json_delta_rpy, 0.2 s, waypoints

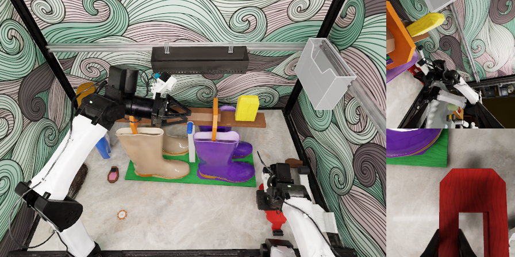R 191 -316 73, 29 0 -96, -2 -100 0, 21. L 293 -27 441, -5 -97 -24, -40 -20 89, 57. Camera -127 -56 888, 64 1 -77, 0 -100 -1

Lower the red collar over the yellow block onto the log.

{"right": {"position": {"x": 1.6, "y": -0.7, "z": 2.9}, "rotation": {"roll": -0.1, "pitch": -0.5, "yaw": 0.3}, "grip": 0.00}, "left": {"position": {"x": 0.2, "y": -0.3, "z": -0.3}, "rotation": {"roll": 0.1, "pitch": -0.1, "yaw": -0.1}, "grip": 0.62}}
